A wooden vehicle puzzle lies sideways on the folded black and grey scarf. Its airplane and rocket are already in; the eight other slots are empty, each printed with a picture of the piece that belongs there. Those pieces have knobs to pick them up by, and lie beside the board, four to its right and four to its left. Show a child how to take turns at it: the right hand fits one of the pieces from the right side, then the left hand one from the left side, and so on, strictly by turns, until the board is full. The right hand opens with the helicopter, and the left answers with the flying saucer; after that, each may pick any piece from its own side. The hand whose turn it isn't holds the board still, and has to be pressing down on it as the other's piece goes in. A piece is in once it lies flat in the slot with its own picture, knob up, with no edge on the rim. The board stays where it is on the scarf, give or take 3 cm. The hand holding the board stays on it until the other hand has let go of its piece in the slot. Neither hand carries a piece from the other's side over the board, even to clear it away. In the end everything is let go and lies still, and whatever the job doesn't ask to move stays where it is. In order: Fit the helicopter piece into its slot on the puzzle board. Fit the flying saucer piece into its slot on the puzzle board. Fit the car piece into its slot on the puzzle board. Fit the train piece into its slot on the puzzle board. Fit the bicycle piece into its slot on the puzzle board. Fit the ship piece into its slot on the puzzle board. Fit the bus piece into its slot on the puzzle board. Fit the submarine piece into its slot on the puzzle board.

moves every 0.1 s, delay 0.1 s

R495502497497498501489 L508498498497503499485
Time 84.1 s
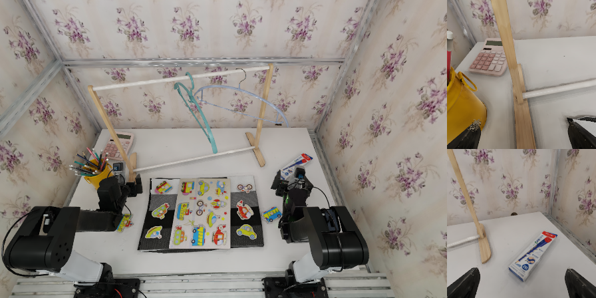C550 R566687377522513597597505477092 L402697380488536592599507510092

R490505495493496501489 L515497496495506499485
R480508490488493502483 L529495494491511498476
R472512486483490503488 L540493493488515498484
R476515488484491503494 L535495496489513498491
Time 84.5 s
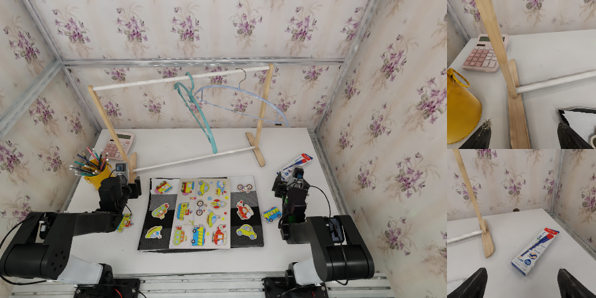C550 R563687375519519596598504480074 L407697379493542591600507504067

R476521488482492503489 L536500493488513499484
R474523488481492503489 L538506490487512499484
R470518487482491503494 L543505488486513499491
R469513486484492503489 L547500489488514499484
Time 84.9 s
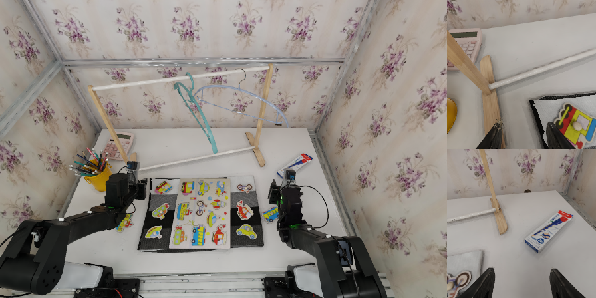C550 R555693370509535593599503489060 L419698376506552585599506490047

R470514485484492502489 L545499490488513499484
R471515485483493502494 L543500489488512500491
R472513485483494502489 L543503489488512500484
R472511485484494501489 L543506488487512501484
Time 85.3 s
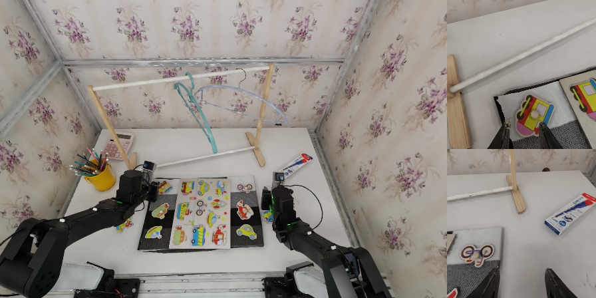C550 R544698364498552585600502501045 L435698373519561577596505472024

R472510484485494501493 L543510488486511501491
R474510483485494500488 L543512488485511502484
R474510484485495500489 L543512488486511502484
R474509485485495499494 L542512488487511503500
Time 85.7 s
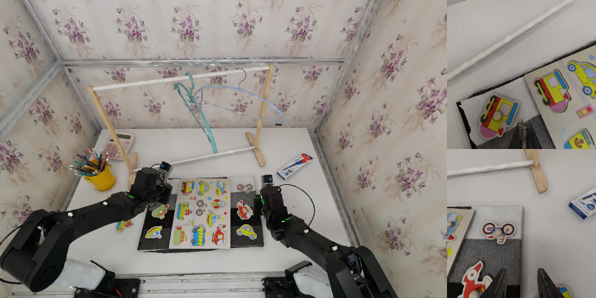C550 R535702358491565576599502510028 L450701370527571566591504459000

R475510486484495499500 L539512488487511503500
R479509487485496499500 L534511489488510503500
R482507488487496499500 L528510491489509503500
R485506490489497499500 L523508491490508503500
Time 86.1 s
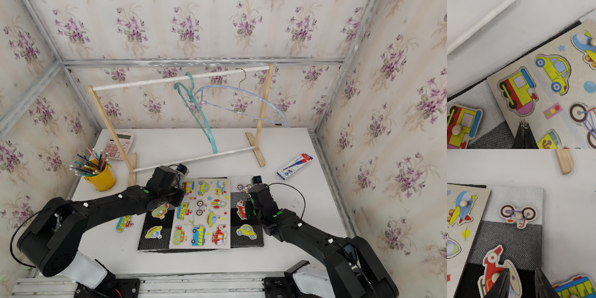C550 R528705355488574566599502516028 L460704367531577556586502449000

R488504492492498500500 L517506493492506502500
R490502495493498500500 L514505494494505502500
R490500496494498501500 L512505495495505502500
R490498498495498501500 L512505496495505502500
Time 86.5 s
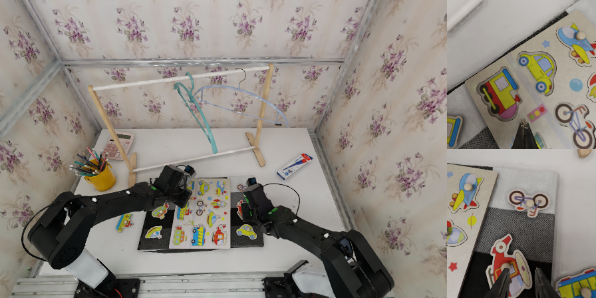C550 R526708352488580558598501519028 L465706365532581549583500444000

R489497498496498501500 L512504496495505502500
R490498498496499501500 L512503497496505502500
R490498498496499501500 L512503497496505502500
R491498499496499501500 L511503497496504502500
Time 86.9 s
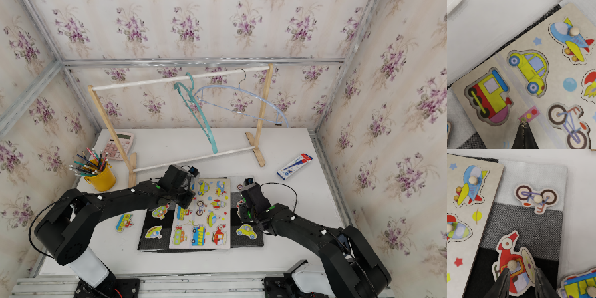C550 R524708350487583555598501521028 L468708365533583545581500441000

R493497500 L508502497497503501500
R495496501 L505501498497503501500
R495495501 L503500498498502501500
R495495502 L503500499
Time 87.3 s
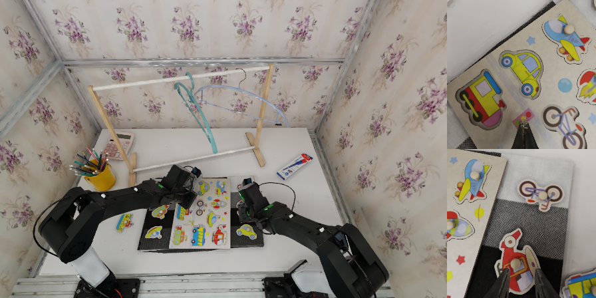C550 R523709350487584552597502522028 L470708364533584543580500440000

R496495502 L503500500
R498497501 L503499500
L503500500
L502500499
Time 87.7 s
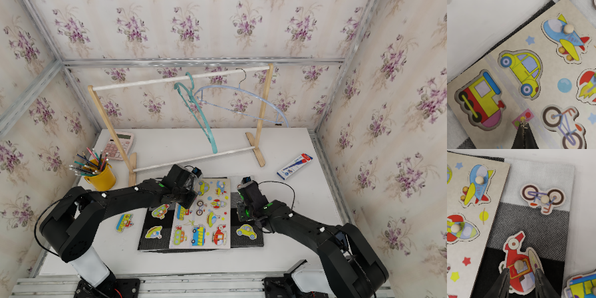C550 R522707350486584552597503522028 L470708364533585542579500439000

L501501498
hold
hold
hold
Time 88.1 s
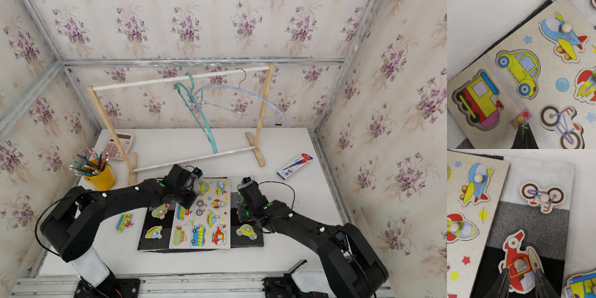C550 R522708350486584552598503522028 L470708364533585541579499439000

hold
R495502504 L498502504499500500500
R491503508500500499500 L497505508498500501500
R493508507498500498500 L497507507
R497510505498500498500 L497508505498499502500
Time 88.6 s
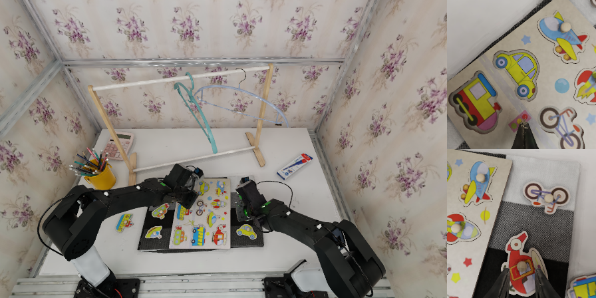C550 R520709351486585550597502523028 L471710364533586540578499438000

R502512502498501497500 L495507503
R503514500497501497500 L496505503498499501500
R503511501498501497500 L496503503
R502508501 L496503503
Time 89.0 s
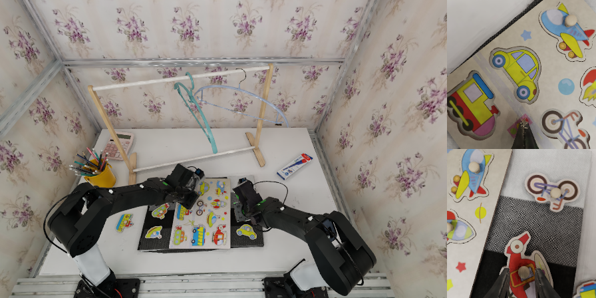C550 R520713350489588546597500523028 L471712364532587538578499437000

R501503503 L496503503
R501502503501501499500 L496503503499498501500
R501503502 L495504503
R502502502 L495503503
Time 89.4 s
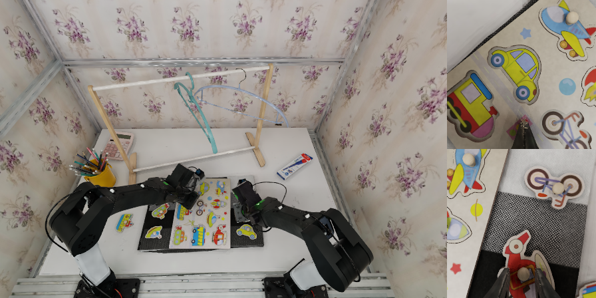C550 R520714350490589545597500523028 L471713364531588537578499437000

R502502502 L494504502
R502503502 L494505501
R502503502500501499494 L493508500
R502504502500501499494 L492510499
R503504501500501498480 L491512497
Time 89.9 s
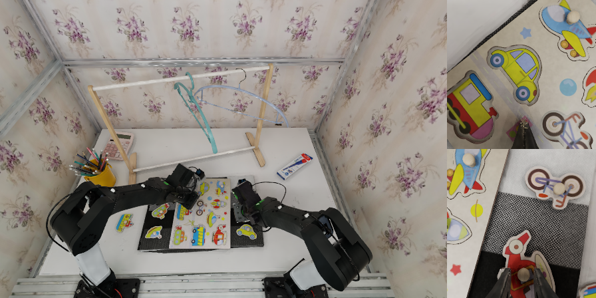C550 R520714351490589545597500523023 L471713364532587537578499437000

R503504501500501498483 L490514496
R503502500500501499493 L489514495
R503501500500501499495 L489514494498498502500
R503497501502501500495 L488513493497498502500
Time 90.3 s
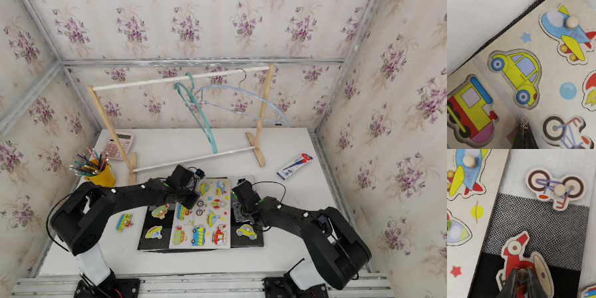C550 R520714351490589545597500523012 L472713365533586539578499437000

R503493501503501501495 L488513493497498503500
R503479501505501502490 L487513493497498503500
R503465501507501503490 L487513492497498503500
R499464496505504503490 L488513492496498503500
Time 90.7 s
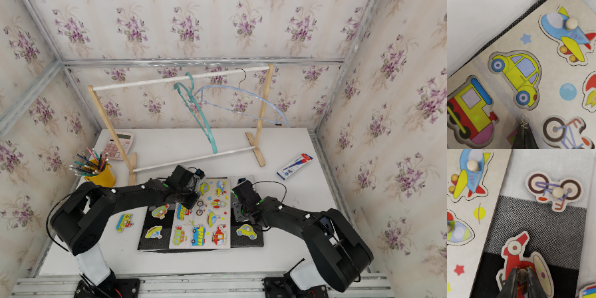C550 R520712351488588547597501523012 L472713365534585540578499437000

R496471493503508502490 L488512493496498503500
R490482484499515500490 L488512492496499504500
R488488476496522499490 L489511492496499504500
R485491471496527499490 L490511493496499504500
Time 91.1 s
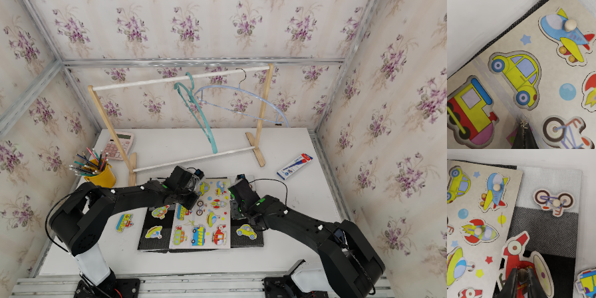C550 R514702348487585551598504518012 L472713365535584540578498437000

R486495470497530499490 L490511493496499504500
R498501478498526498490 L490511493496499504500
R500504478498527498490 L490511493496499504500
R497505477499528498490 L490511493496499504500
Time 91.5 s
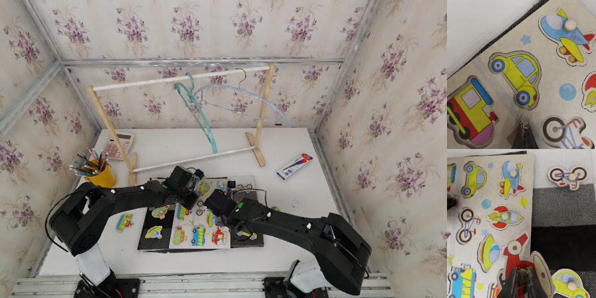C550 R504700340495587549600506499012 L472713365535584541578498437000

R497503482500523498490 L490511493496499504500
R496506482500522498490 L490511493496499504500
R502507485501523498490 L490511493496499504500
R500508486501522498490 L490511493496499504500
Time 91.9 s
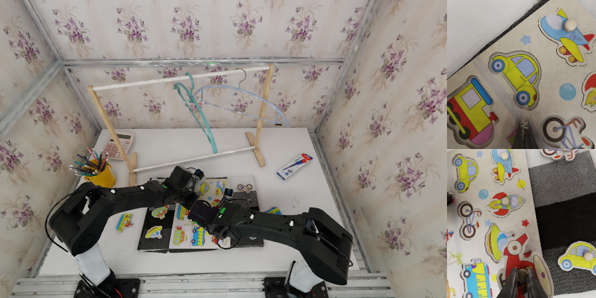C550 R499701333504589546598507479012 L472713365535584541578498437000

R503506489501516497490 L490511493496499504500
R506505493502514497490 L490511493496499504500
R508506495502512497490 L490511493496499504500
R507507495502510496490 L490511493496499504500
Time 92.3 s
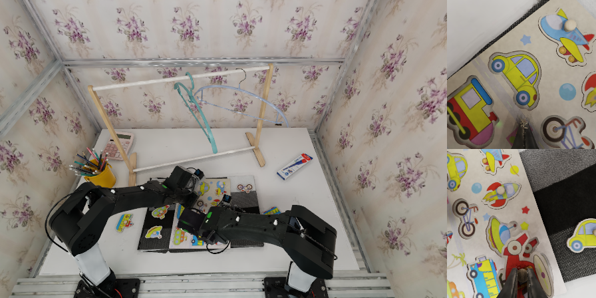C550 R495704329509589544593509463012 L472713365535584541578498437000

R507507495502509496490 L490511492496499505500
R506505497502507496490 L490511492496499505500
R508505499501505494490 L490511493496499505500
R510506501501503493490 L490511493496499505500
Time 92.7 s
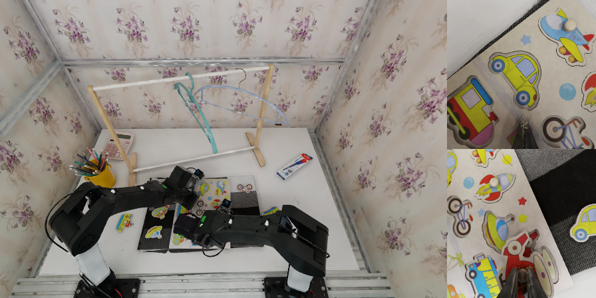C550 R494706328511589543590509458012 L472713365536584541578498437000

R511508502501502491490 L490511492496499505500
R512506501501501492490 L490511492496499505500
R511503502501501493490 L490511493496499505500
R511500502502501494490 L490511492496499505500
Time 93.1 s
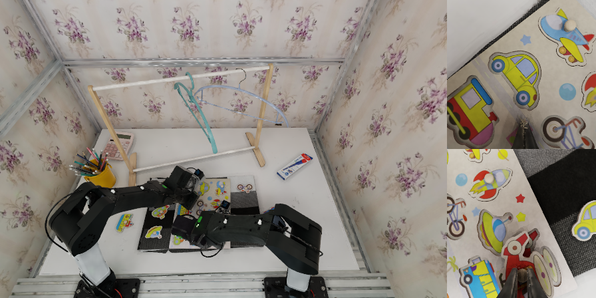C550 R493709327514590542590507456012 L472713365536584541578498437000

R511499502502500494490 L490511493496499505500
R511499502502500494490 L490511493496499505500
R511499502502500494490 L490511493496499505500
R510500501501500494490 L490511492496499505500
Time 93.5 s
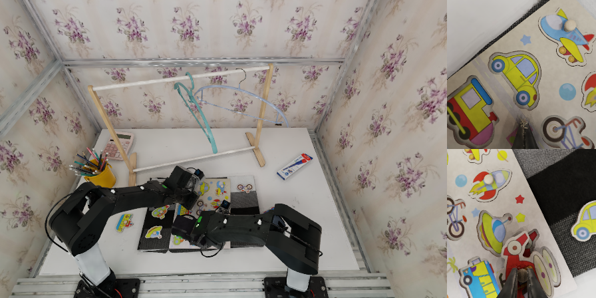C550 R494708328515589543589506456012 L472713365536584541578498437000

R508500501501500496490 L490511492496499505500
R505500500 L490511492496499505500
R503500500 L490511493496499505500
L490511493496499505500
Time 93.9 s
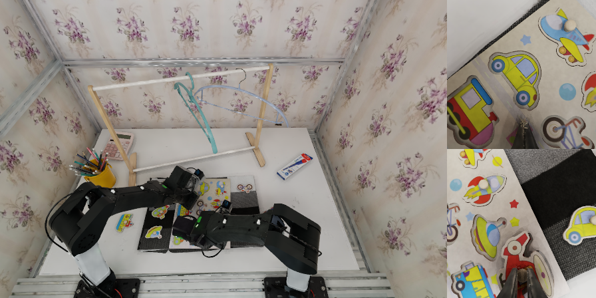C550 R496708328518588544590503456012 L472713365536584541578498437000

L490511492496499505500
L490511492496499505500
R501504498499500499490 L490511492496499505500
R501507496 L490511492496499505500
R501510495499500497490 L490511493496499505500
R501510495499500497490 L490511492496499505500
R502509497 L490511492496499505500
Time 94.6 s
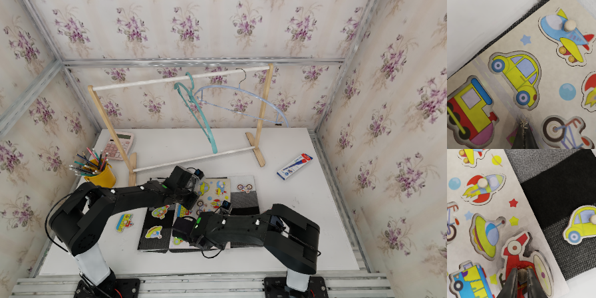C550 R496709327519588544590502456012 L472713365536584541578498437000

R502506498 L490511492496499505500
R502505499 L490511492496499505500
R502505499 L490511493496499505500
R501505499 L490511493496499505500
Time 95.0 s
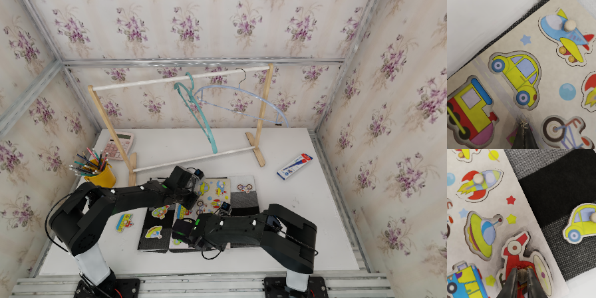C550 R496710327520588543590501456012 L472713365536584541578498437000

R501505499500500499490 L490511492496499505500
R501505499 L490511492496499505500
R501505499 L490511492496499505500
R500504500 L490511492496499505500
R499502500499500499490 L490511492496499505500
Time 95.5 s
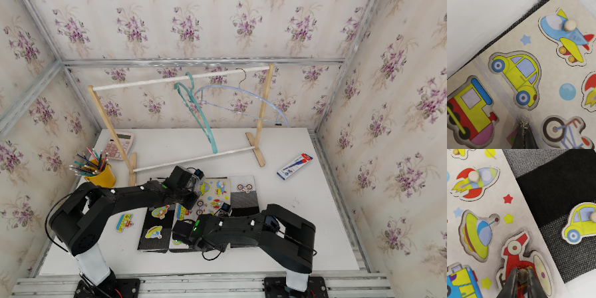C550 R497712327522588543590500456012 L472713365536584541578498437000

R500502500 L490511493496499505500
R500503500 L490511492496499505500
R500502500 L490511492496499505500
R500502500499500499490 L490511492496499505500
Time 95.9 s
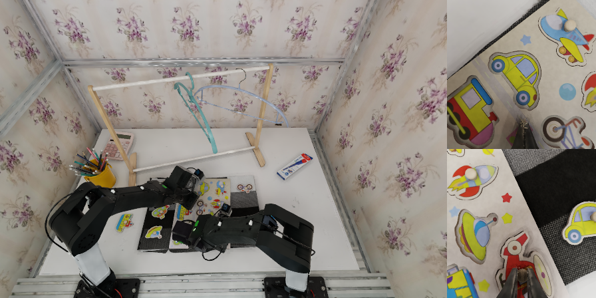C550 R497713327522588543590499456012 L472713365536584541578498437000

R500502500 L490511493496499505500
L490511492496499505500
L490511492496499505500
L490511492496499505500
L490511492496499505500
L490511492496499505500
L490511492496499505500
L490511492496499505500
L490511492496499505500
L490511493496499505500
L490510493496499504500
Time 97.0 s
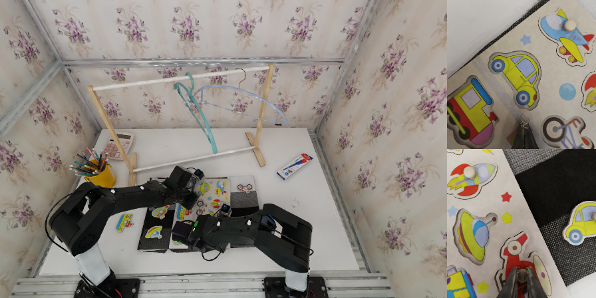C550 R497713327523587543590498456012 L472713365536584541578498437000

L490510493496499504500
L490510493496499504500
R500500499500500500514 L491510493496499504500
R500501499500500500514 L491510493496499504500
R500500500500500500512 L491510493496499504500
R499499500 L490510493496499504500
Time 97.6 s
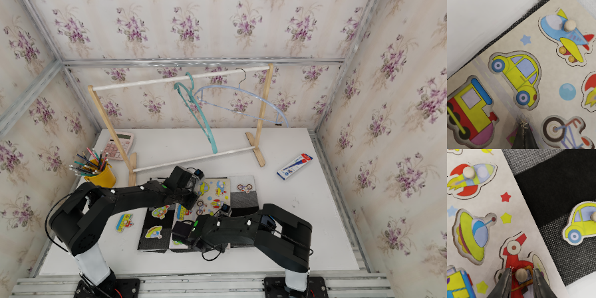C550 R497713326524587542590497456024 L472713365536584541578498437000

R497492501501500504500 L491510493496499504500
R495485501502500506500 L490510493496499504500
R493478502503500509500 L491508493496499504500
R491471503504500512500 L492507494497499504500
R492467502504500514500 L494494497500499502500
R495467501504500514500 L496481499503499499500
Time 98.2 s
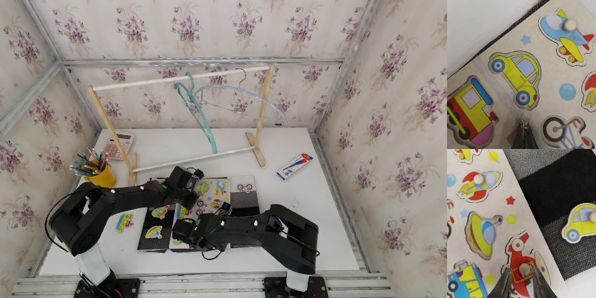C550 R496709327518588544590503456024 L472713365536584541578498437000

R497474503503496509500 L495467499506499497500
R500481505502492505500 L498453501509499494500
R502488510501484500492 L502451503511500492514
R503490514500478499492 L508451508513501490507
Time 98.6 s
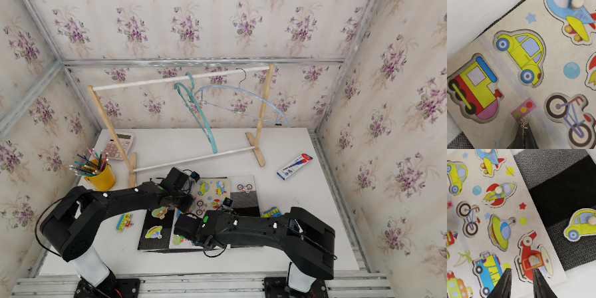C550 R495701328509588547592511462022 L466711360531587539579499438002

R502490519500474499491 L506455507513502490507
R499490522501471500495 L504459504513502490500
R496492523502469500494 L500460500513503490508
R495493523502468500500 L499459498514504489506
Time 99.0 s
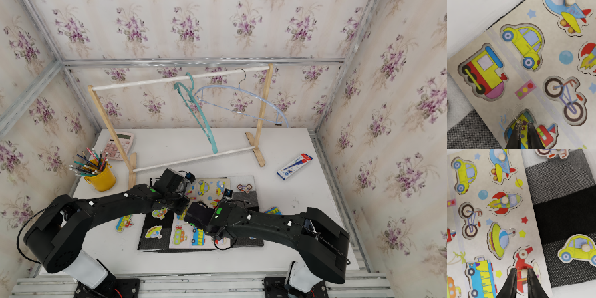C550 R499699333504589546598506480012 L463708357531586540579500438010

R493494523503467501500 L499460497515504489508
R492494524503467502500 L499461497515504488505
R491494524504467502491 L500464496515505488508
R490494525504466503491 L501465496514505488505
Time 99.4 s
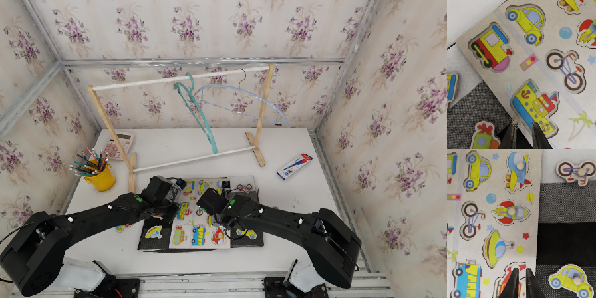C550 R501700340495590544600502506005 L455707350532585542578501438019

R489495525505466503500 L501466496515505488508
R489495524506466504500 L502467496515506488505
R488496524506465504500 L501470496514506488500
R488498524507465504500 L501471496514506488500
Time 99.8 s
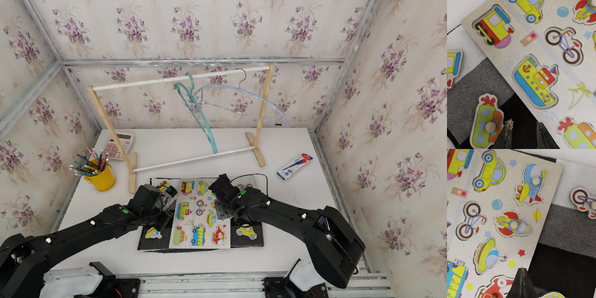C550 R503701347485590540594501533000 L449707343534583544577502437027

R489501525507465504500 L500473495514506488500
R488504525507466504500 L500474494514506489500
R488506525507466504500 L500476494514506489500
R487503524507467505500 L501477496514506490500
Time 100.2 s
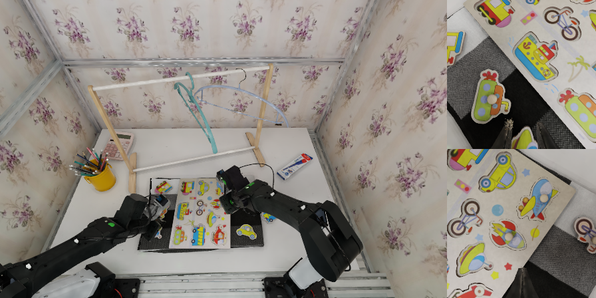C550 R506705354474591534579500561000 L442708336537580546576502436027

R485497520508473506500 L505476501513506490500
R483492520509476507500 L507476503513506490500
R483491519509478508500 L509476505513506490500
R485493519508480507500 L509476505513506490500
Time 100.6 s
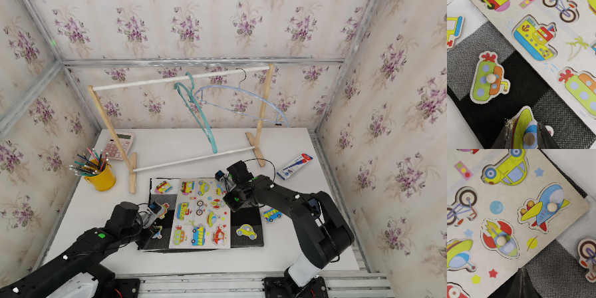C550 R506708357468591528566500575000 L438710331539579547576502435027

R488494518508483507500 L510475507513506491500
R487492514507487507500 L512473510512505491500
R486492513507488507500 L513474511512505491500
R487493514507489507500 L512475511513505491500
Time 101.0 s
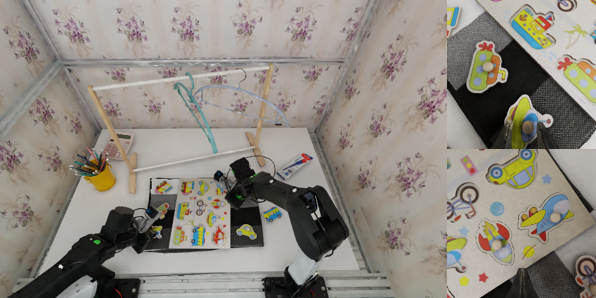C550 R506709360464590524555500583000 L436712329540579547575501434027

R488495515507489507500 L511476511513505491500
R489495515507489507500 L511476511513505491500
R488493513506491507500 L513473513513504491500
R488490512506493507500 L515472515513504492500
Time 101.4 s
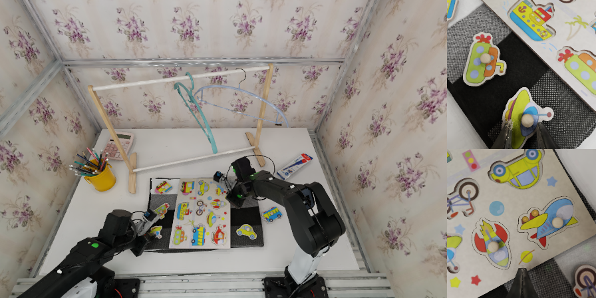C550 R506711361462590522549499587000 L435713327541578547575501433027

R488489510506495507500 L515470516513504492500
R489489509506496507500 L515470517513504492500
R489490509505497506500 L515470517513504492500
R490490509505498506500 L516470517513504492500
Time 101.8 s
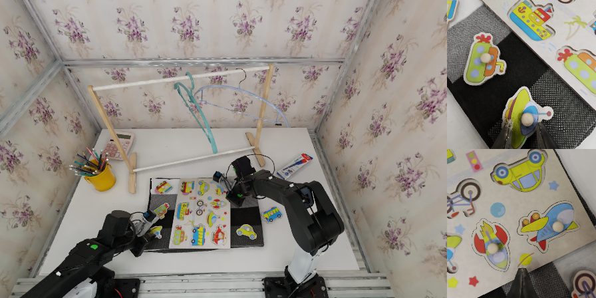C550 R506711362460589522545499589000 L435713327542578547574501433027

R491491508504498505500 L514471516512504492500
R493493506503499504500 L512474516511503493500
R496495504502500503500 L509478514509502495500
R498497502 L506484511507501497500
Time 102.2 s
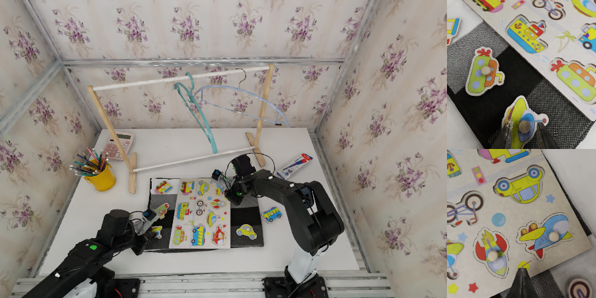C550 R504709364456587524544498590000 L438709329547573550572501431027

L503490507504500499500
L501497502
hold
L498502500
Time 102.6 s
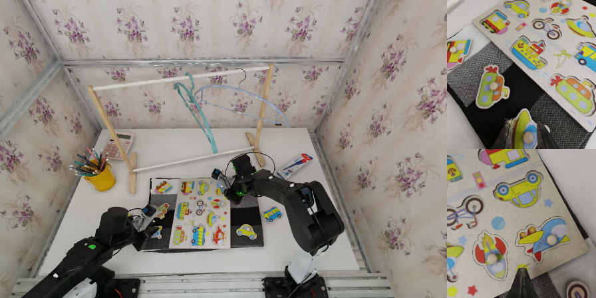C550 R503709364455586524544498590000 L439705331549568554572503431027

L498502500
L498502500
L498502500
L498502500
L499501500
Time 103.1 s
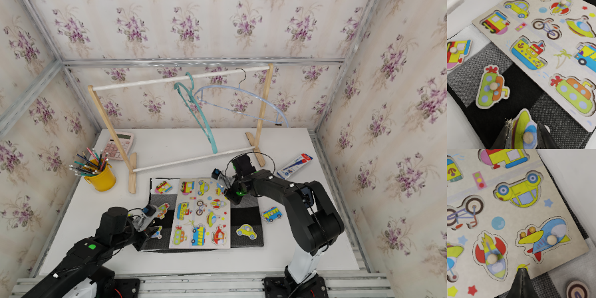C550 R503709364455586524544498590000 L439705332549568554572503431027

L499501499
hold
hold
hold
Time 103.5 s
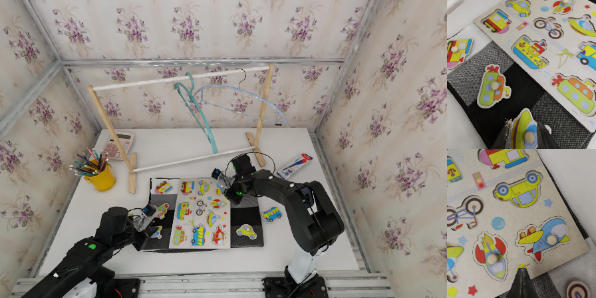C550 R503709364455586524544498590000 L439706332548569554572504431027

R500504499499500499500 L499510495496500501500
R498508500498499498500 L499518491493500502500
R498510500497499498500 L498523489491500503500
R499512500497500497500 L497526488489500504500
R500513501497500497500 L496522490491499503500
